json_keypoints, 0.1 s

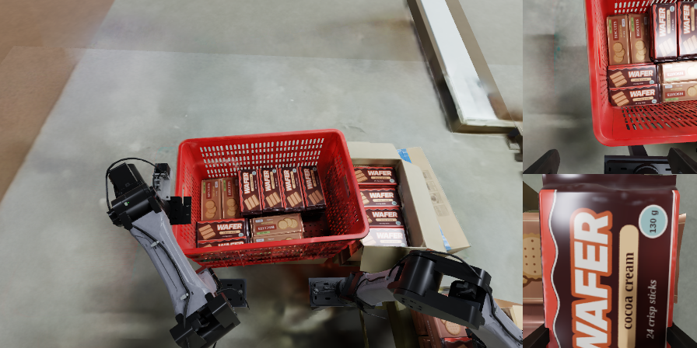R -160 -517 613, 1 -34 -94, -100 -3 0, 77. L 180 288 765, 36 0 -93, 2 -100 0, 91. Camera -104 46 1480, 48 0 -88, -1 -100 0
{"right": {"points": [-161.7, -475.6, 726.0, -112.0, -515.0, 613.2, -208.8, -518.3, 613.3]}, "left": {"points": [136.8, 287.7, 876.7, 181.4, 232.6, 765.0, 179.2, 343.8, 764.7]}}

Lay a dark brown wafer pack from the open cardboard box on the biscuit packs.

{"right": {"points": [-162.0, -475.9, 722.4, -103.7, -514.0, 609.8, -215.6, -517.8, 608.9]}, "left": {"points": [136.7, 287.9, 876.6, 181.4, 232.3, 765.1, 179.3, 344.2, 764.6]}}
